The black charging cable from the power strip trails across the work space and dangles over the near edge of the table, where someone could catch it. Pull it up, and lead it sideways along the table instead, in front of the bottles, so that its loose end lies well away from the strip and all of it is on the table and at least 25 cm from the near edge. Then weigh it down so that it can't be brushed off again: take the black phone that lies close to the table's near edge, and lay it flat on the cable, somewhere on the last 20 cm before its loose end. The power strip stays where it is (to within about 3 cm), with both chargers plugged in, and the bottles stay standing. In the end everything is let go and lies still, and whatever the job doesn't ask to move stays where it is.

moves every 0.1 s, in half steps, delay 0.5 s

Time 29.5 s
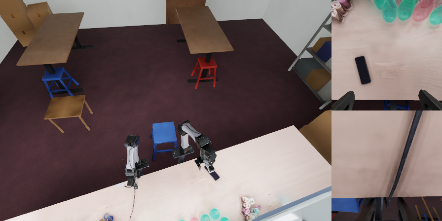C554 R428902357498599513403501474032 L573825352515588455405500468092

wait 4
R501500498498500499467
R501500498498500499467
R503498497498500499488
R503498497
R503498497
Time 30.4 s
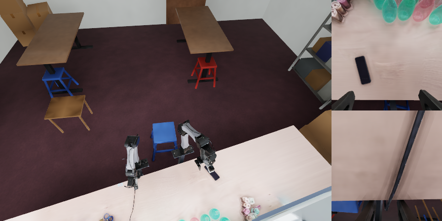C554 R428903356497599513404501474032 L573825352515588455405500468092

R503498497
R506482495
R506466495
R509432492
R511404491
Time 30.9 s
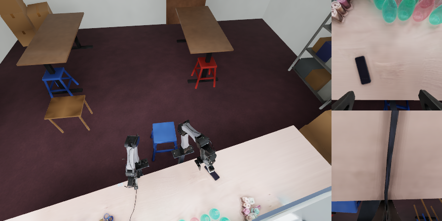C554 R427903357496599513404499473003 L573825352515588455405500468092

R511396499
R510406524513504499498
R505440541519504499498
R502464542519504499498
R499482539519504499498
R499484533515502500498
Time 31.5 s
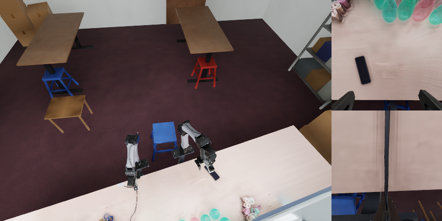C554 R429894351496600504404498472003 L573825352515588455405500468092

R497486524512502501498
R498486522510502501498
R499488518508502500498
R497492516508502500498
R499496512
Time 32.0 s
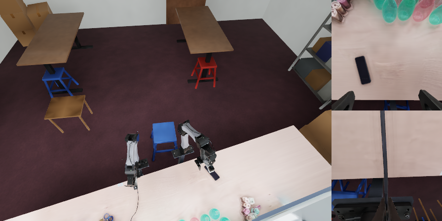C554 R430886352497600507404499473003 L573825352515588455405500468092

R498498508
hold
hold
hold
hold
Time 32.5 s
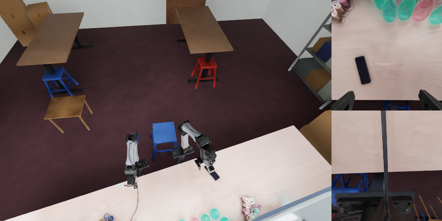C554 R430884354497599511404500473003 L573825352515588455405500468092

hold
R513486491500508500498
R527470485501514498498
R560448472506532493498
R587436467511544491498
R611440461516558488498
R621450462518568487498
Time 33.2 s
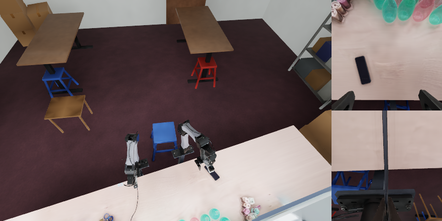C554 R430884355497599512404500474003 L573825352515588455405500468092

R633470459520574487498
R640484455520576487498
R645498446520576487498
R648506435517578486498
R651508417511576484498
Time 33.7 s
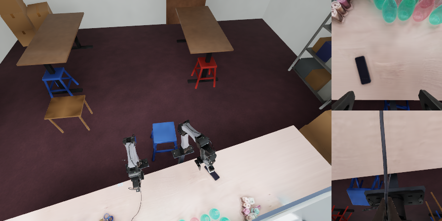C554 R443873346504599513401505490003 L573825352515588455405500468092

R652510407509576484498
R650512398509574484498
R649516395509572482498
R646518392511570482498
R646518392511570482498
